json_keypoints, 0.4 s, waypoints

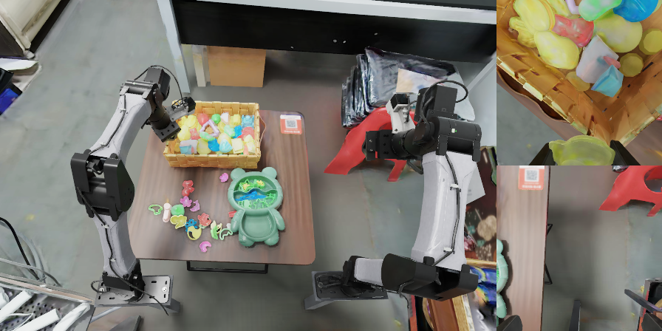R 280 -355 314, 48 0 -88, -2 -100 -1, 92. L 449 229 155, 23 -5 -97, -78 -60 -16, 43. Camera -120 9 933, 49 -3 -87, -3 -100 2
{"right": {"points": [222.2, -355.0, 419.1, 281.2, -299.0, 314.5, 279.4, -411.0, 313.6]}, "left": {"points": [420.8, 235.0, 271.1, 424.6, 209.9, 149.8, 473.4, 247.7, 159.6]}}

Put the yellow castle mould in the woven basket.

{"right": {"points": [222.2, -355.0, 419.1, 281.1, -299.0, 314.6, 279.3, -411.0, 313.6]}, "left": {"points": [504.8, 171.5, 221.5, 541.9, 130.6, 111.0, 572.2, 181.0, 118.3]}}
